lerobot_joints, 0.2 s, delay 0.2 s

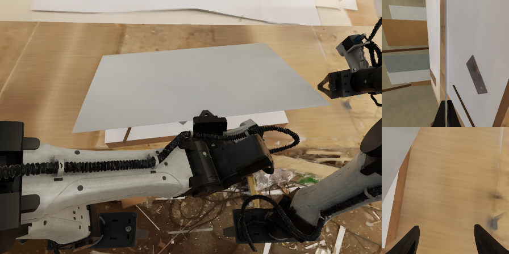R joints -40 101 75 -41 -26 -46, 359 -429 121, 54 12 -83, 21 -98 0, 68. L joints -74 91 54 -20 -64 34, 237 -54 165, 93 1 -37, -37 -3 -93, 3. Camera -26 -1 617, 46 -3 -89, -3 -100 2
{"right_j1.pos": -39.6, "right_j2.pos": 101.1, "right_j3.pos": 75.1, "right_j4.pos": -41.4, "right_j5.pos": -26.1, "right_j6.pos": -46.1, "right_grip.pos": 72, "left_j1.pos": -74.3, "left_j2.pos": 91.1, "left_j3.pos": 54.3, "left_j4.pos": -20.4, "left_j5.pos": -63.9, "left_j6.pos": 34.2, "left_grip.pos": 3}

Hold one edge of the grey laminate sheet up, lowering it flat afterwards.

{"right_j1.pos": -39.6, "right_j2.pos": 101.1, "right_j3.pos": 75.1, "right_j4.pos": -41.4, "right_j5.pos": -26.1, "right_j6.pos": -46.1, "right_grip.pos": 72, "left_j1.pos": -66.9, "left_j2.pos": 87.3, "left_j3.pos": 73.8, "left_j4.pos": -43.1, "left_j5.pos": -53.1, "left_j6.pos": 37.4, "left_grip.pos": 0}
